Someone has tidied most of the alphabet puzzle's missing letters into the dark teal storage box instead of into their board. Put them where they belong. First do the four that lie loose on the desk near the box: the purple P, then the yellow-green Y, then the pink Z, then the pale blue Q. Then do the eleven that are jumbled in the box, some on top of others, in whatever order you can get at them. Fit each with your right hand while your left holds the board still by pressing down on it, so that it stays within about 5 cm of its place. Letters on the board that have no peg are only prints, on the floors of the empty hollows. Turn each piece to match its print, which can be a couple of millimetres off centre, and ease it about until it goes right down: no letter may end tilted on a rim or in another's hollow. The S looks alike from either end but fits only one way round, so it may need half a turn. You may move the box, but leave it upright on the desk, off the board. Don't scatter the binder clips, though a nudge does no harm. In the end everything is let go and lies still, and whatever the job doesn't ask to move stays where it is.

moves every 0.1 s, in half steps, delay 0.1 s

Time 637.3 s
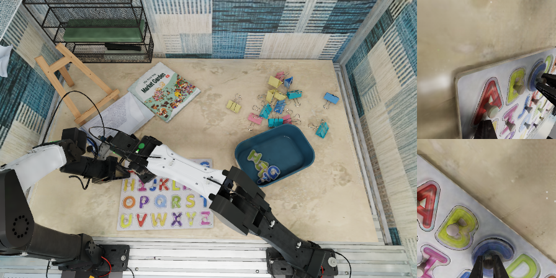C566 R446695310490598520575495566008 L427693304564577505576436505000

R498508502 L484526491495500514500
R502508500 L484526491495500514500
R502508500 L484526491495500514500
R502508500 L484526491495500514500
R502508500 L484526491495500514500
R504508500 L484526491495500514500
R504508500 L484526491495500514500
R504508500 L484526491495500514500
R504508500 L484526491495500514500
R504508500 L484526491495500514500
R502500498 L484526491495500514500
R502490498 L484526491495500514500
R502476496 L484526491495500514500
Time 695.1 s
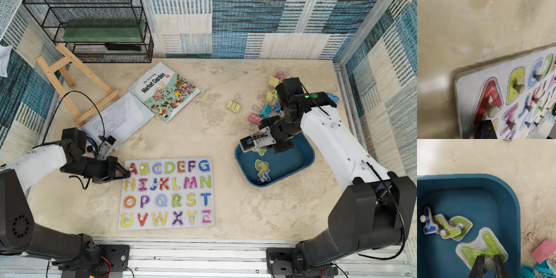C566 R532673320468594506467483593010 L427693304564576505576435505000

R467492481498558496500 L483526489495500514500
R465500484498562496500 L483526489495500514500
R467502487500564496500 L483526489495500514500
R468502491502566498500 L483526489495500514500
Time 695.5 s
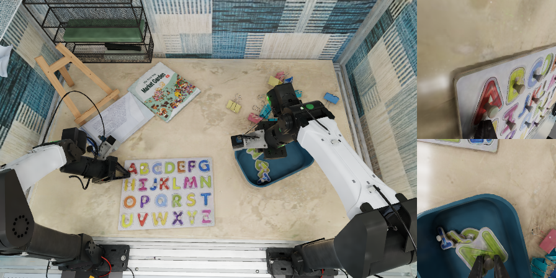C566 R526670316471595512490485598010 L427693304564576505576435505000

R468504495504566498500 L483526489495502514500
R466506496504566498500 L485526489495502514500
R466506498504566496500 L485526489495502514500
R466506498506568496500 L483526489495500514500
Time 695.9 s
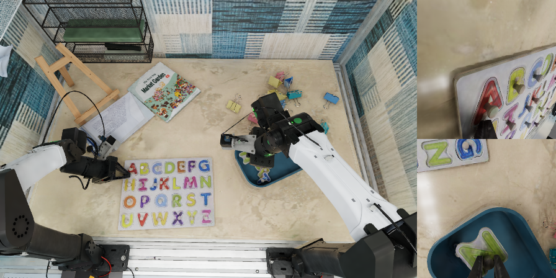C566 R520670312477596518516486598010 L427693304564576505576435505000

R466506498506568498500 L483526489495500514500
R468504495506568498500 L483526489495500514500
R468504497508568498500 L483526489495500514500
R468502497508568498500 L483526489495500514500
